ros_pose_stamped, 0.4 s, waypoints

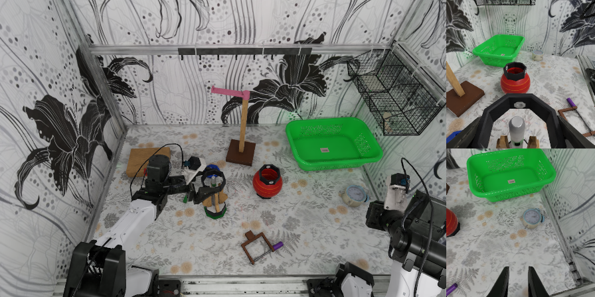R 160 -362 282, 72 -20 -67, -26 -97 1, 23. L 287 105 225, 28 -93 -24, -96 -29 1, 76. Camera -143 68 919, 63 0 -78, -1 -100 0
right_pose: {position: {x: 0.1596, y: -0.3617, z: 0.2816}, orientation: {x: 0.905, y: -0.118, z: 0.405, w: 0.056}}
right_gripper: {position: 0.0225}
left_pose: {position: {x: 0.2871, y: 0.1047, z: 0.2250}, orientation: {x: 0.632, y: -0.468, z: 0.494, w: 0.371}}
left_gripper: {position: 0.0755}

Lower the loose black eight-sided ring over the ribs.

right_pose: {position: {x: 0.1594, y: -0.3614, z: 0.2817}, orientation: {x: 0.905, y: -0.118, z: 0.404, w: 0.056}}
right_gripper: {position: 0.0228}
left_pose: {position: {x: 0.2890, y: 0.1022, z: 0.1809}, orientation: {x: 0.617, y: -0.477, z: 0.506, w: 0.368}}
left_gripper: {position: 0.0644}
